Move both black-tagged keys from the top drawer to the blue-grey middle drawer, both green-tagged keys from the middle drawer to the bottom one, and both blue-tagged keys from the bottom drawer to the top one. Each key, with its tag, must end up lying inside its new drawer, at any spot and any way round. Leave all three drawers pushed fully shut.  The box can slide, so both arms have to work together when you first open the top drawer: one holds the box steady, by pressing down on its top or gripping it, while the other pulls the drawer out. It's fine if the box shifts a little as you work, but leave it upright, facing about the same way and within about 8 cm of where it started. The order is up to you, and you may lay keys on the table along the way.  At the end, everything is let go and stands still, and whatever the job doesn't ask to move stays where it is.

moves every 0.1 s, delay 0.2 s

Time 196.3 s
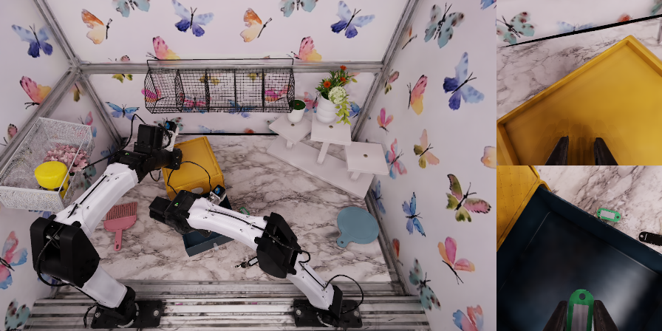C552 R471688345518584552580517443022 L438667394518569571597500475020

R519483534504485499500 L489558469476500506500
R517490536503483497500 L489558469476500506500
R516489534503480497500 L490558469476500505500
R513485529503481499500 L490558469476500505500
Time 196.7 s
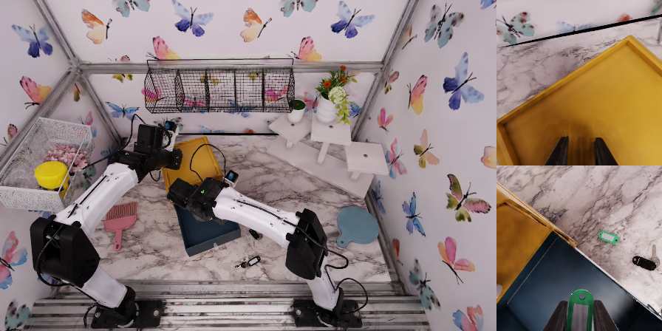C552 R480680352511583554586519453022 L438667394518569571597500475020

R515480532504481499500 L490558469476500505500
R517479535505480498500 L490558469476500506500
R515482531505481498500 L489558469476500506500
R517484532506480497500 L489558469476500506500
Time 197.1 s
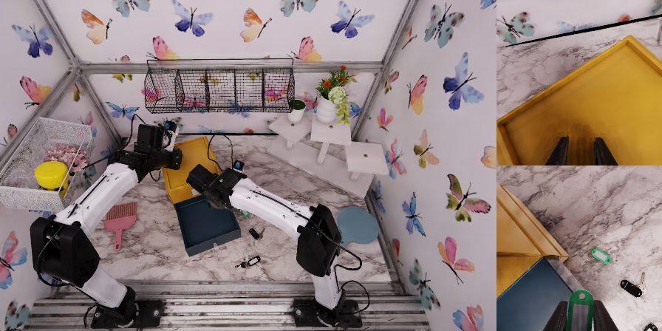C552 R487681358508585552593512466022 L438667394518569571597500475020

R517483534506479497500 L490558469476500505500
R514482531507481497500 L490558469476500505500
R514486535508479498500 L490558469476500505500
R513493536508476497500 L489558469476500506500
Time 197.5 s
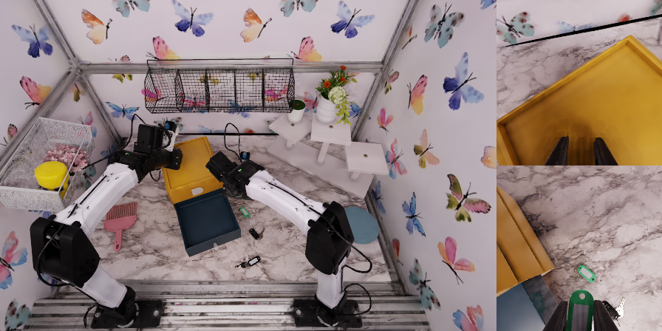C552 R497681368504587550599504485022 L438667394518569571597500475020

R506492528508480499500 L489558469476500506500
R497499528509480502500 L489558469476500506500
R489507527510479504500 L490558469476500505500
R486510524510481504500 L490558469476500505500
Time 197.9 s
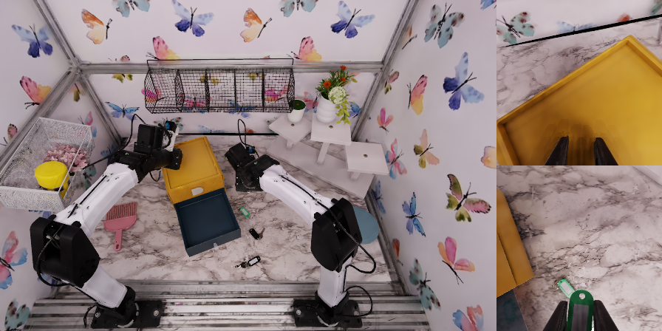C552 R505685375501588548600498503022 L438667394518569571597500475020

R484512526510481505500 L490558469476500505500
R481515530511482506500 L490558469476500506500
R480522529510481506500 L489558469476500506500
R480530528508482505500 L489558469476500506500
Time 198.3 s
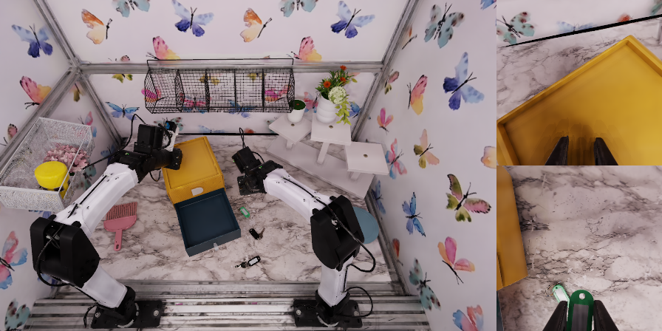C552 R504693378491588547598498522022 L438667394518569571597500475020

R480533527508482505500 L490558469476500505500
R480530528509483506500 L490558469476500505500
R483516524509487506500 L490558469476500505500
R484512522510490506500 L490558469476500506500
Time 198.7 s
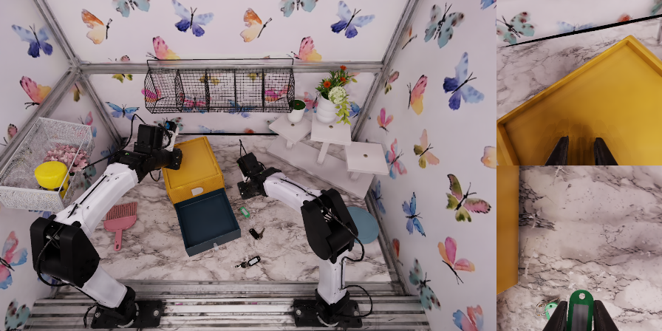C552 R501707382482588544592499538022 L438667394518569571597500475020

R485509520510493505500 L489558469476500506500
R487512519509494505500 L489558469476500506500
R490513517507496504500 L490558469476500505500
R492510516507497504500 L490558469476500505500
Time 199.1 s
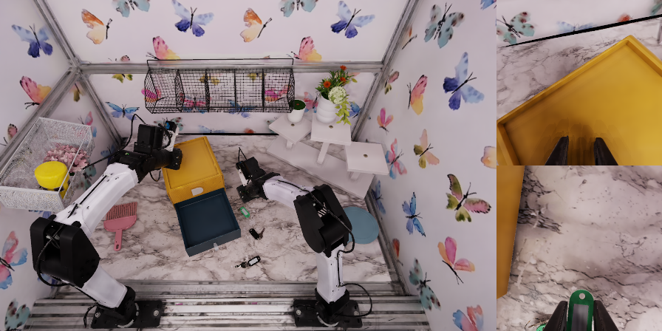C552 R499715385476587544588500548022 L438667394518569571597500475020

R492502516507499504500 L490558469476500505500
R492499515508499504500 L489558469476500506500
R493500514507500504500 L489558469476500506500
R494502513507500504500 L490558469476500506500
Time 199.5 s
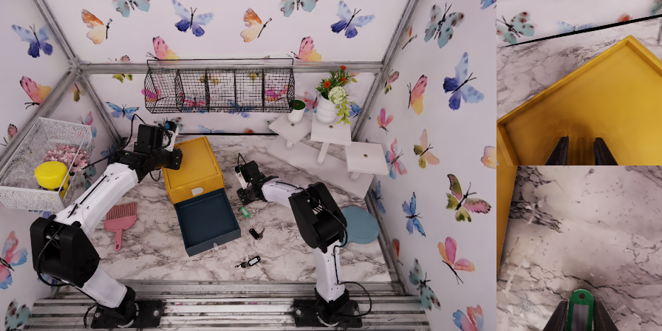C552 R498720385474587543586501551022 L438667394518569571597500475020

R494504513506500503500 L490558469476500505500
R494504513506500503500 L490558469476500505500
R494503513506501503500 L490558469476500505500
R495499513506501504500 L490558469476500506500
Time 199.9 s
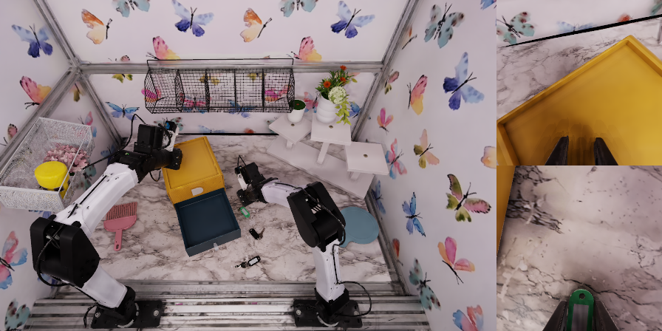C552 R498722386474586543586501551022 L438667394518569571597500475020

R495497512506501504500 L489558469476500506500
R496496512506501503500 L489558469476500506500
R496496511505501503500 L490558469476500505500
R496496511505501503500 L490558469476500505500
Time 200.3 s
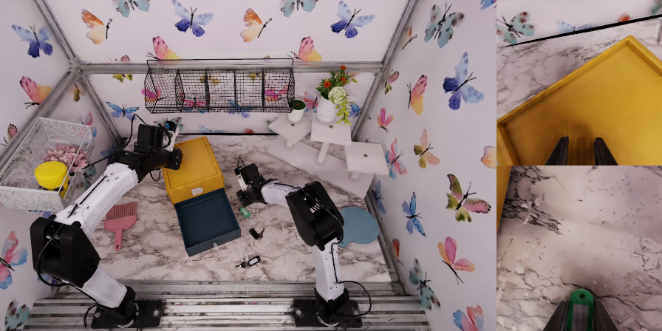C552 R498723386473586544586501551022 L438667394518569571597500475020

R496496511505501503500 L490558469476500505500
R496496511505501503500 L490558469476500506500
R496496511505501503500 L489558469476500506500
R496496511505501503500 L489558469476500506500
R496496510505501502500 L490558469476500505500
R497497507504501502500 L490558469476500505500
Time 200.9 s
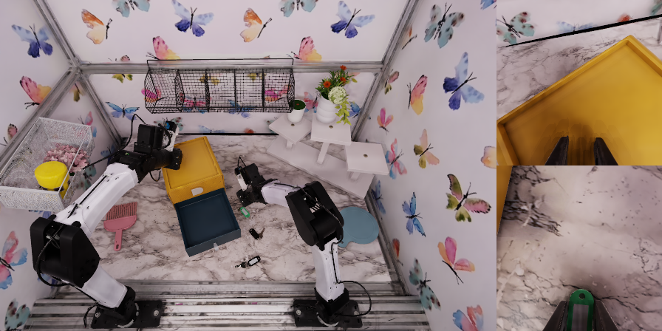C552 R498723387473585545586501551022 L438667394518569571597500475020

R498497505 L490558469476500505500
R498498503 L490558469476500506500
R499498503 L490558469476500506500
R499499502 L490558469476500505500
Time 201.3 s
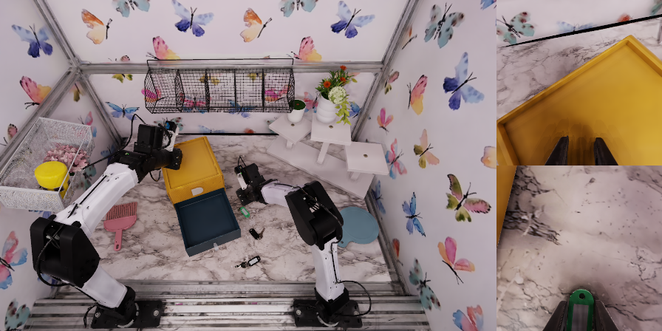C552 R497723388471584547586501551022 L438667394518569571597500475020

R499499502 L490558469476500505500
R499499502 L490558469476500505500
R499499502 L489558469476500506500
L489558469476500506500
L489558469476500506500
L490558469476500505500
L490558469476500505500
L490558469476500505500
R500498501500500500524 L490558469476500506500
R500498501500500500524 L489558469476500506500
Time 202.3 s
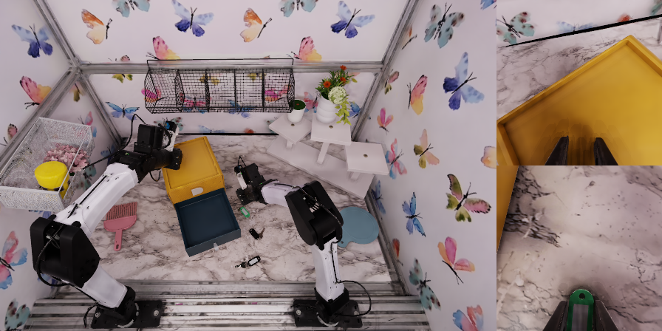C552 R497723389471583547586501551022 L438667394518569571597500475020

R501482495500499500514 L490558469476500506500
R502467489499499499500 L490558469476500505500
R506465475498497498500 L490558469476500505500
R510463465498496498500 L490558469476500505500
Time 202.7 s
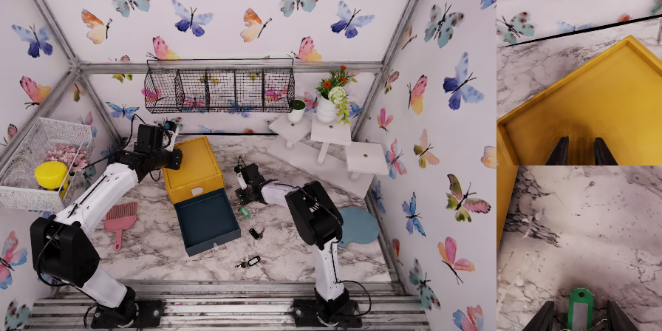C552 R497723388471584547586501551045 L438667394518569571597500475020

R510469456498495498500 L490558469476500505500
R510482449496493497500 L489558469476500506500
R509491448495492496500 L489558469476500506500
R509493448495492496500 L489558469476500506500
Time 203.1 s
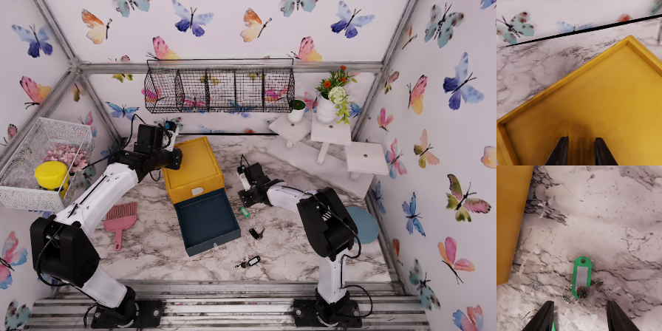C552 R500715380472585545585501552045 L438667394518569571597500475020

R505491463496494497500 L490558469476500505500
R504490463497494498500 L490558469476500505500
R506490460497494498500 L490558469476500505500
R509493452496493497500 L490558469476500506500
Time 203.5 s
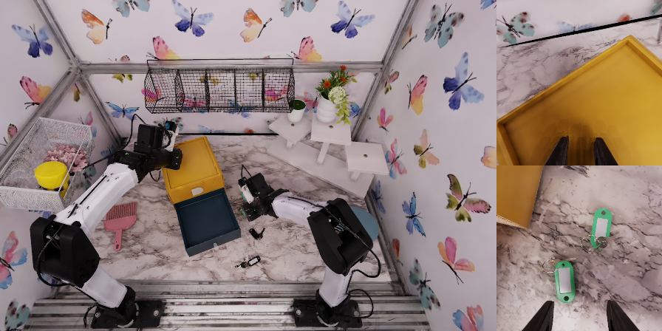C552 R503715366473588539582500557045 L438667394518569571597500475020

R506492462497494498500 L489558469476500506500
R505496469497495498500 L489558469476500506500
R505501472497495498500 L490558469476500505500
R506505471497495498500 L490558469476500505500
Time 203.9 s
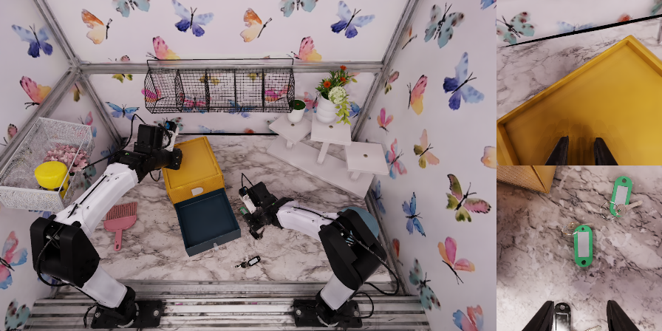C552 R505714355473589535580500560045 L438667394518569571597500475020

R505503473498496498500 L490558469476500505500
R503499479499496499500 L490558469476500506500
R500498486 L489558469476500506500
R500499491 L489558469476500506500
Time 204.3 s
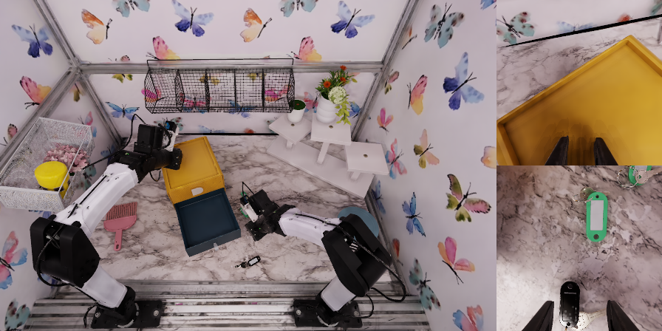C552 R508718348474591531578501563045 L438667394518569571597500475020

R499501494 L490558469476500505500
R498501495 L490558469476500505500
R497501496 L490558469476500505500
R497502496 L490558469476500505500
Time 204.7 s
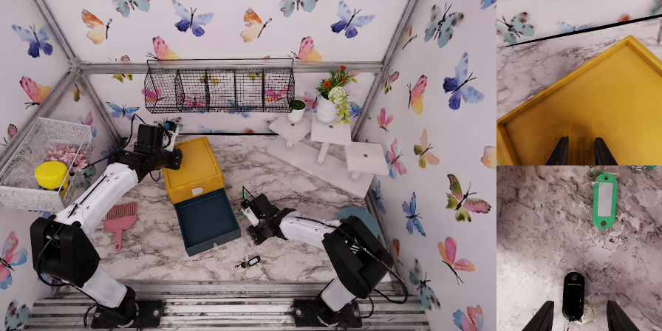C552 R508719346475592530577501564045 L438667394518569571597500475020

R497500497 L489558469476500506500
R497499497 L489558469476500506500
R497499497 L489558469476500506500
R498499496 L490558469476500505500
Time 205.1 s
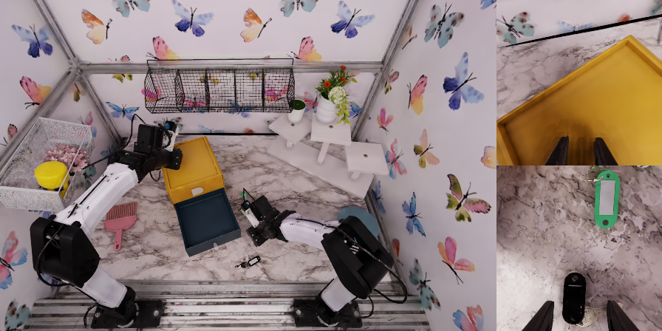C552 R508720345474591531577500564045 L438667394518569571597500475020

R498499496 L490558469476500505500
R499500495 L490558469476500505500
R499500495 L489558469476500506500
R499500495 L489558469476500506500
R499499495 L490558469476500506500
R499499495 L490558469476500505500
R499499496 L490558469476500505500
R500499497 L490558469476500505500
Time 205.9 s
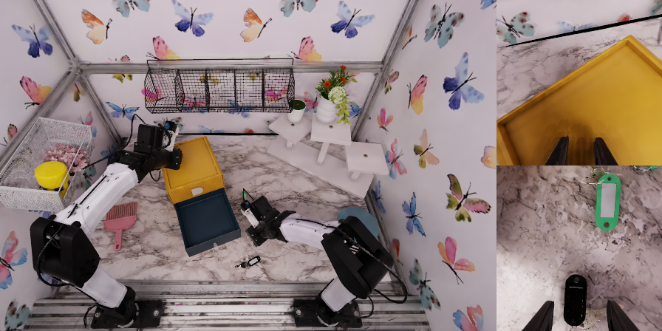C552 R508720345473591532577500564045 L438667394518569571597500475020

R500499497 L490558469476500505500
R500499497 L490558469476500506500
R500499497 L489558469476500506500
R500499497 L489558469476500506500
R500499497 L490558469476500505500
R500499497 L490558469476500505500
R500499498 L490558469476500505500
R500498499 L490558469476500506500
R501498500 L489558469476500506500
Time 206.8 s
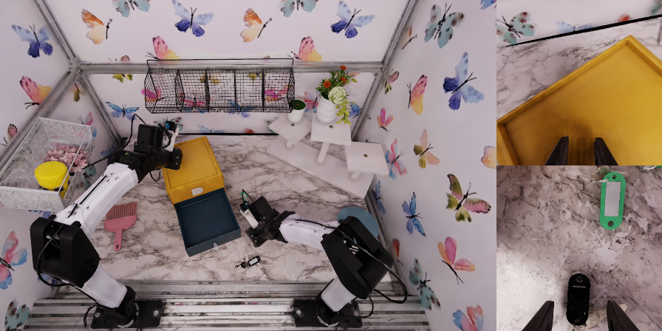C552 R507721345473591531576500565045 L438667394518569571597500475020

R501498499 L489558469476500506500
R501498500 L490558469476500505500
R501498500 L490558469476500505500
R501498499 L490558469476500505500
R501506498500500500495 L490558469476500506500
R501514496500500500495 L489558469476500506500
R501515497500500500495 L490558469476500505500
R498512501500500500495 L490558469476500505500
R498506503500500501495 L490558469476500505500
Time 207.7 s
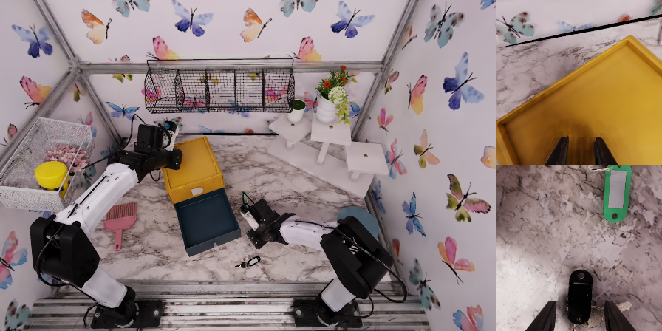C552 R508722344473591531576500565041 L438667394518569571597500475020

R500506500499500500495 L489558469476500506500
R501505498498500499495 L489558469476500506500
R501504498498500499495 L489558469476500506500
R502504498498500499495 L490558469476500505500
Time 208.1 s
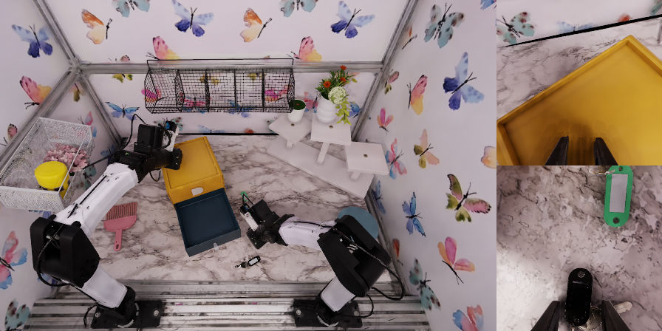C552 R507723344472591532576500565034 L438667394518569571597500475020

R501504498498500499495 L490558469476500505500
R501504498498500499495 L490558469476500505500
R502504497498500499495 L490558469476500506500
R502504498498500499495 L489558469476500506500
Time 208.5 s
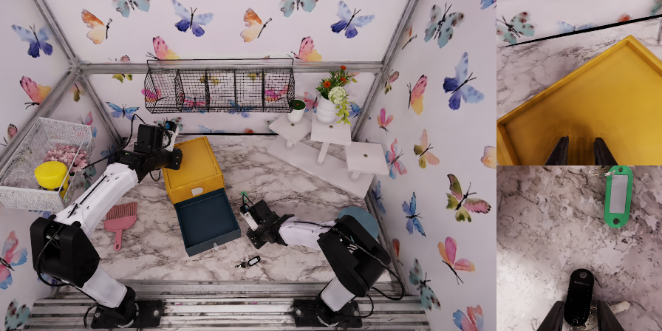C552 R507723344472590532576500565028 L438667394518569571597500475020

R502504498498501499495 L490558469476500505500
R503504498498501499495 L490558469476500505500
R502504498498501499495 L490558469476500505500
R502504498498501499495 L489558469476500506500
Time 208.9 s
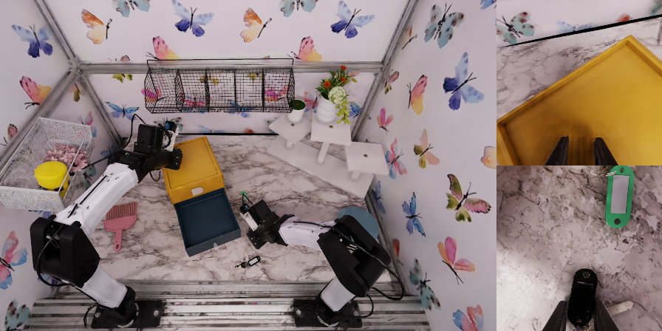C552 R507723344472590532576500565022 L438667394518569571597500475020

R502504498498501499495 L489558469476500506500
R503487497498499499508 L489558469476500506500
R503470497 L490558469476500505500
R505449494498493498500 L490558469476500505500
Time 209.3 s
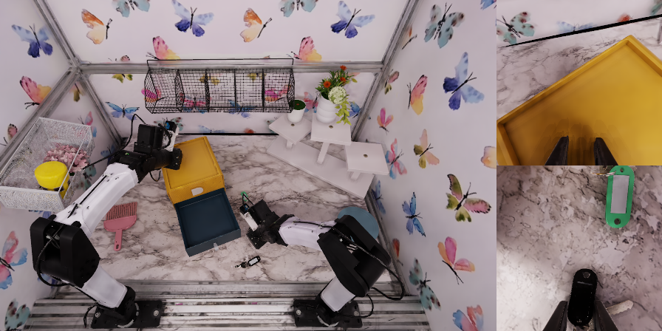C552 R507723344472590532576500565021 L438667394518569571597500475020

R504430495499487499500 L490558469476500505500
R507427492498480499500 L489558469476500506500
R512434485496476497500 L489558469476500506500
R516445479494473494500 L490558469476500506500
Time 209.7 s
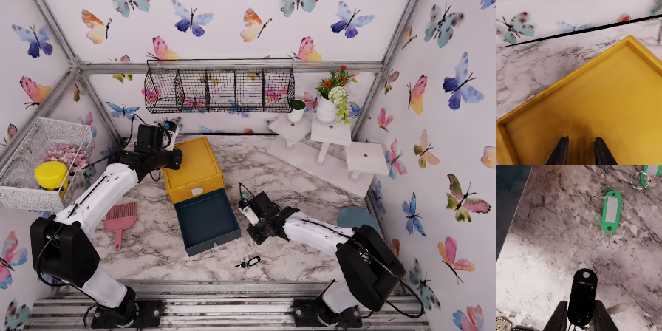C552 R507712344472591531573500569021 L438667394518569571597500475020

R514449476493471494500 L490558469476500505500
R505456478494470494500 L490558469476500505500
R497462481495470495500 L490558469476500505500
R485477484495470495500 L490558469476500506500
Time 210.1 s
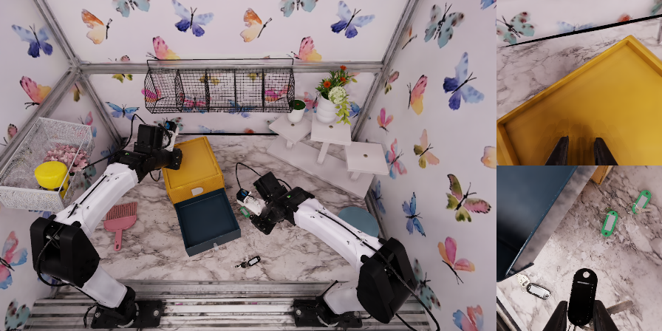C552 R509690342468592522553498585021 L438667394518569571597500475020

R477489488494471495500 L489558469476500506500
R469496489494470495500 L489558469476500506500
R465496492496471497500 L490558469476500505500
R463494495497471498500 L490558469476500505500
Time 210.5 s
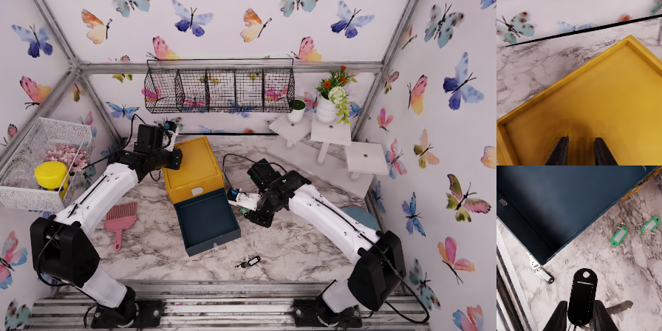C552 R505682341468594513532498595021 L438667394518569571597500475020

R462494495498471498500 L490558469476500505500
R462495496498471498500 L490558469476500506500
R463496495498472497500 L489558469476500506500
R464497495498472497500 L489558469476500506500
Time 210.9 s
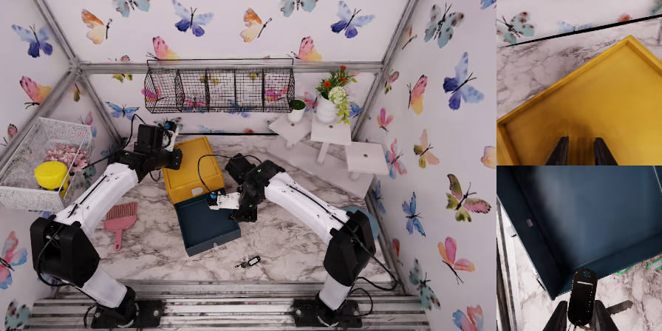C552 R491682341470595501501499600021 L438667394518569571597500475020

R464498495497472497500 L490558469476500505500
R469510494497473497500 L490558469476500505500
R473520493497475496500 L490558469476500505500
R484522491496480496500 L490558469476500505500
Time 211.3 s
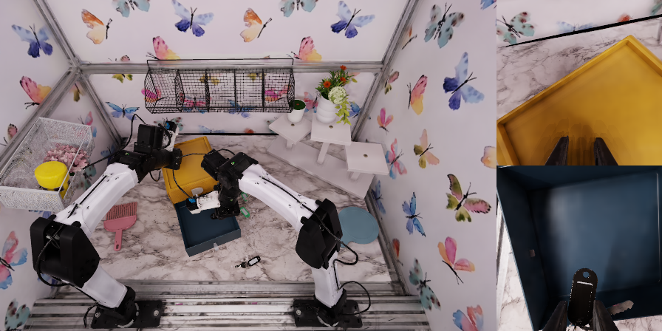C552 R476682343473596495474497597021 L438667394518569571597500475020

R491522492497487498500 L490558469476500506500
R497520494498492500500 L489558469476500506500
R499519495498495501500 L489558469476500506500
R498516497499497502500 L490558469476500505500
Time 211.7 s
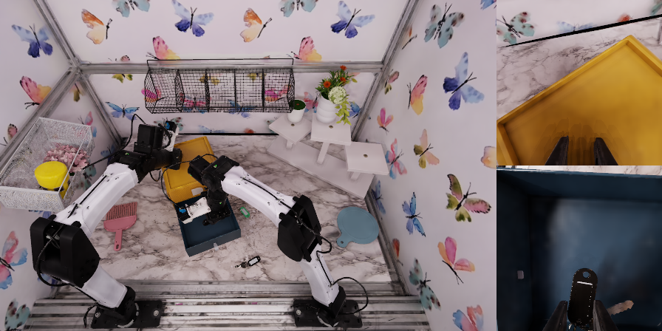C552 R471691342479597489458501591021 L438667394518569571597500475020

R496510499499497503500 L490558469476500505500
R496507499499498503500 L490558469476500505500
R496505499499498503500 L489558469476500506500
R498506497499498503500 L489558469476500506500
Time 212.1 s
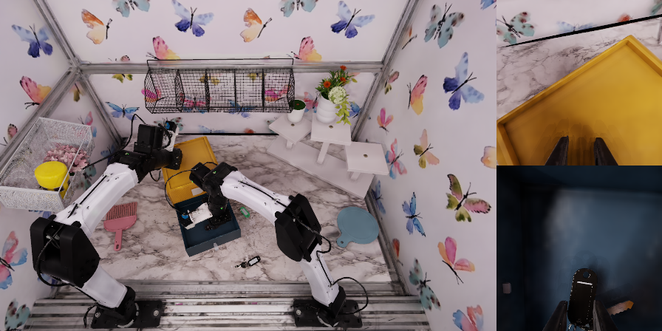C552 R471697342481597488456502590022 L438667394518569571597500475020

R499507497498498502500 L490558469476500506500
R499506497498499502500 L490558469476500505500
R498502498499499503500 L490558469476500505500
R498501497499499502500 L490558469476500505500
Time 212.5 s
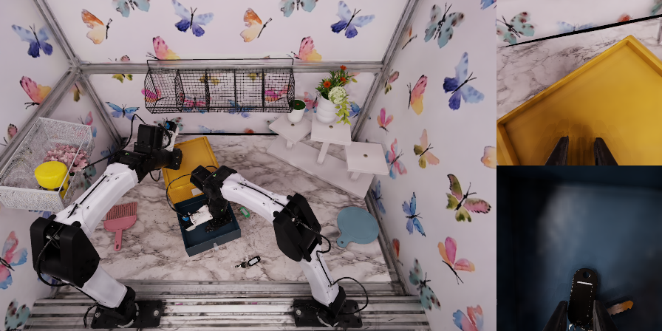C552 R471701342481597488455502589022 L438667394518569571597500475020

R499499496 L490558469476500506500
R500497496 L489558469476500506500
R500497496 L490558469476500505500
R500497496 L490558469476500505500
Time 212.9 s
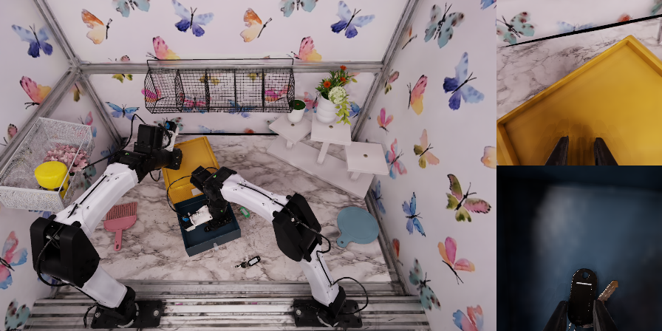C552 R470702342480597489455501589022 L438667394518569571597500475020

R500497496 L490558469476500505500
R501497495 L489558469476500506500
R501497495 L490558469476500506500
R501497495 L489558469476500506500
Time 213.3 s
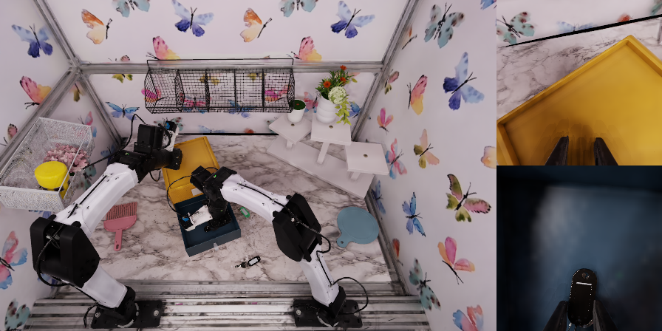C552 R470702342479597489455500589022 L438667394518569571597500475020

R501497495 L490558469476500505500
R501497495 L490558469476500505500
R501497495 L490558469476500505500
R501497495 L490558469476500506500
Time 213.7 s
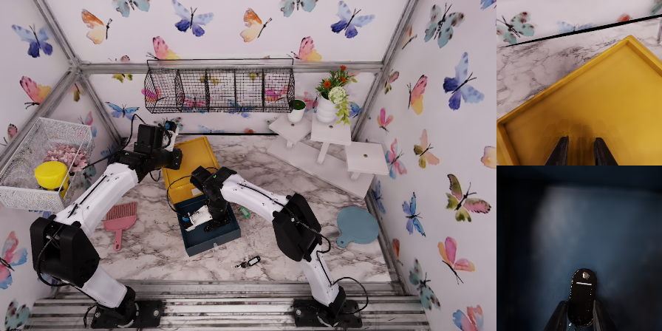C552 R470702342479597489455500589022 L438667394518569571597500475020

R501497495 L489558469476500506500
R501497496 L490558469476500506500
R501497497 L490558469476500505500
R501496498 L490558469476500505500
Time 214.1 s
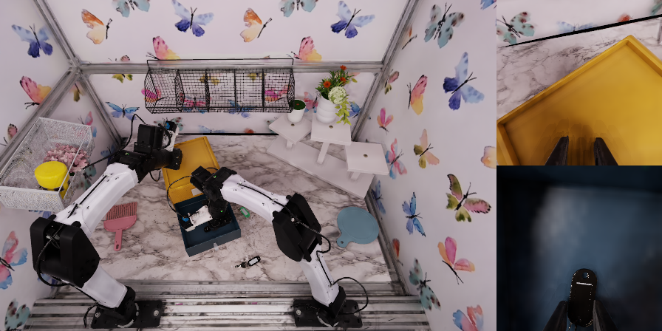C552 R470702342479597489455501589021 L438667394518569571597500475020

R500496498 L490558469476500505500
R500496499 L490558469476500506500
R501496499 L489558469476500506500
R501496499 L490558469476500505500
R500496499 L490558469476500505500
R501496499 L490558469476500505500
R500496499 L489558469476500506500
R501496499 L489558469476500506500
R501495499499500501524 L489558469476500506500
R500495499499500501524 L490558469476500505500
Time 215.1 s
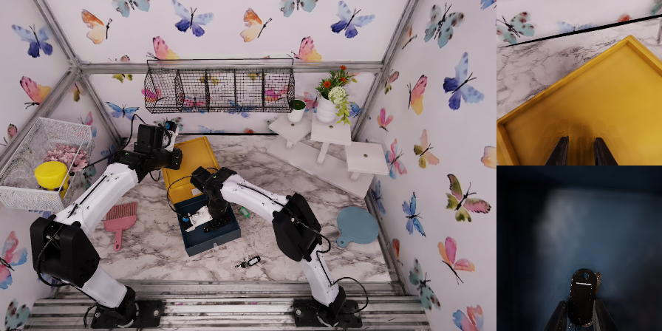C552 R470702342479597488455501589021 L438667394518569571597500475020

R500477499500500501514 L490558469476500505500
R501460499 L490558469476500505500
R508442496 L489558469476500506500
R517435490 L489558469476500506500
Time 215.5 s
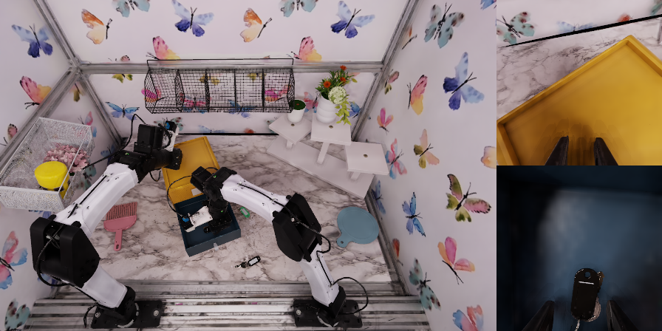C552 R470701341479597487455502589045 L438667394518569571597500475020

R533453480 L489558469476500506500
R542469475498501498500 L490558469476500505500
R547483474498502498500 L490558469476500505500
R533492484 L490558469476500505500
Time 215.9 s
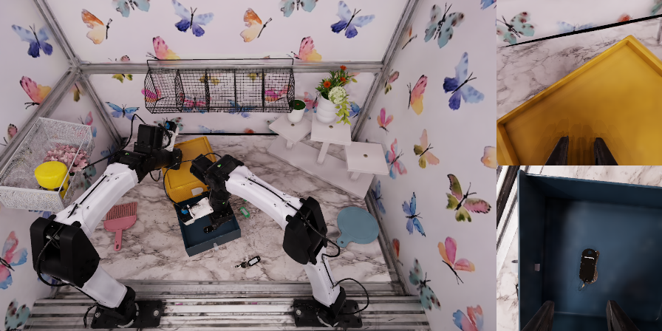C552 R474685338477597489454499589045 L438667394518569571597500475020

R529496488 L490558469476500506500
R530497489500503501500 L489558469476500506500
R538498485500503501500 L490558469476500505500
R526493491502503503500 L490558469476500505500
